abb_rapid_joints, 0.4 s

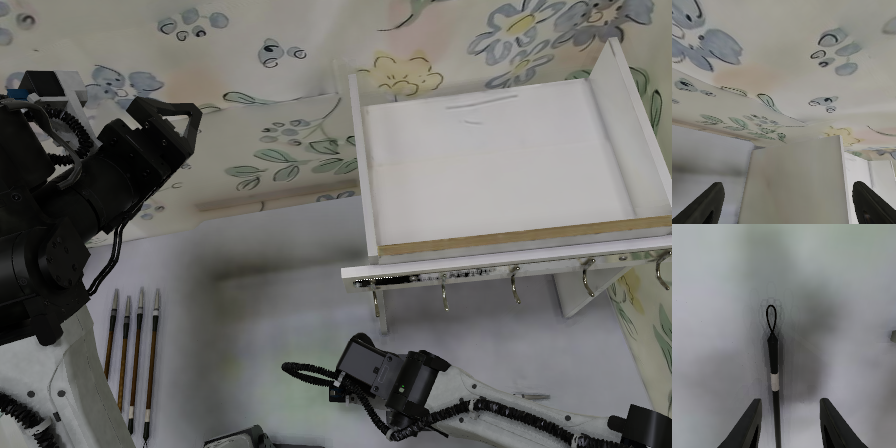R joints 66 88 50 -47 5 -27, 121 5 47, 12 5 -99, 99 4 12, 42. L joints 18 80 117 -72 28 -30, 325 253 455, 83 -23 -51, 19 -74 64, 88. Camera 38 5 881, 40 14 -91, 5 -99 -13
T_ROB_R: MoveAbsJ [66.1,87.7,50.1,-46.9,5.0,-26.9], vmax, fine, tool0;
T_ROB_R: g_MoveTo 41.6;
T_ROB_L: MoveAbsJ [18.2,80.4,117.4,-72.4,28.3,-29.9], vmax, fine, tool0;
T_ROB_L: g_MoveTo 88.2;

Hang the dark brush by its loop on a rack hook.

T_ROB_R: MoveAbsJ [65.9,88.2,50.5,-49.9,5.4,-27.4], vmax, fine, tool0;
T_ROB_R: g_MoveTo 41.2;
T_ROB_L: g_MoveTo 89.0;
